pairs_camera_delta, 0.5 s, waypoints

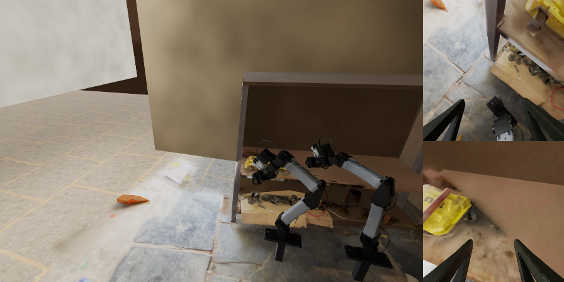R 657 143 1364, -7 15 99, 100 -3 8, 68. L 288 237 1239, -28 61 74, 85 -21 49, 92. Camera 1232, 0 -91 -42

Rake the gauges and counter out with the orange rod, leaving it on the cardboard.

R: position x=-61 y=-19 z=+12 rotation rx=+7.4 ry=-0.7 rz=+0.4 grip=-8 | L: position x=-2 y=+1 z=-1 rotation rx=+0.0 ry=-0.6 rz=-0.3
